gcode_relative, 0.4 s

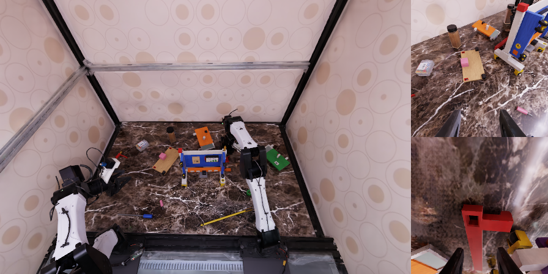R 458 -150 42, -11 24 -96, -99 -9 9, 38. L 234 294 199, 68 -55 -49, -63 -78 0, 47. Camera -121 -72 885, 64 2 -77, 2 -100 -1

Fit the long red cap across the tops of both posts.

T1 G91 G1 X-1.1 Y3.7 Z-13.1 A0.1 B0.0 C-0.3 S38.4
T2 G91 G1 X0.0 Y0.0 Z0.0 A0.0 B0.0 C0.0 S46.9
